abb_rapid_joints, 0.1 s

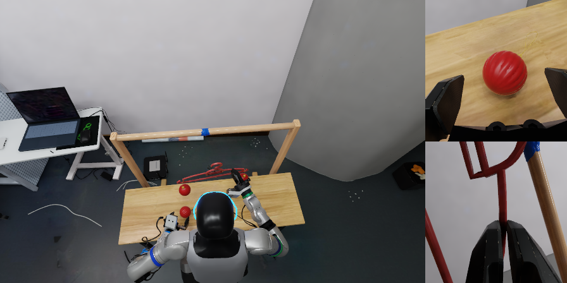R joints -11 -34 17 -30 -44 5 0, 317 -83 286, 85 48 22, -8 -30 95, 7. L joints 22 57 -30 -9 -41 -25 5, 176 178 74, 84 -32 -44, -32 -94 9, 79. Camera -146 10 1238, 55 0 -83, -2 -100 -1
T_ROB_R: MoveAbsJ [-10.6,-33.8,17.1,-29.6,-44.4,5.4,-0.5], vmax, fine, tool0;
T_ROB_R: g_MoveTo 7.3;
T_ROB_L: MoveAbsJ [22.1,57.1,-30.5,-8.8,-40.6,-25.1,5.2], vmax, fine, tool0;
T_ROB_L: g_MoveTo 79.4;

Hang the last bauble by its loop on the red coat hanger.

T_ROB_R: MoveAbsJ [-11.1,-34.0,16.7,-30.3,-44.2,5.9,0.3], vmax, fine, tool0;
T_ROB_R: g_MoveTo 0.0;
T_ROB_L: MoveAbsJ [22.4,57.3,-31.4,-8.5,-37.5,-23.9,6.9], vmax, fine, tool0;
